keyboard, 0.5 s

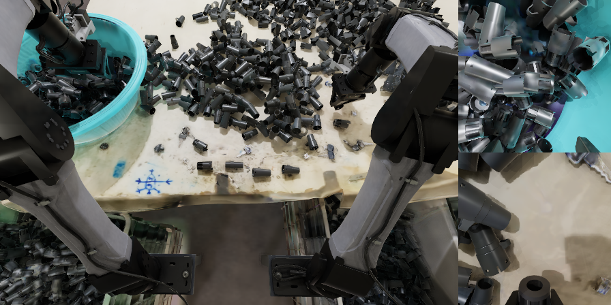R 317 515 400, -8 99 7, 99 7 15, 22. L -345 405 406, -8 96 27, 100 6 6, 59. Camera 563, -1 91 42, 100 1 0

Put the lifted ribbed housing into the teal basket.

R> a42 r32 s29 i1 e1 j11 x22 L> d55 r11 s31 i9 e17 l7 z19
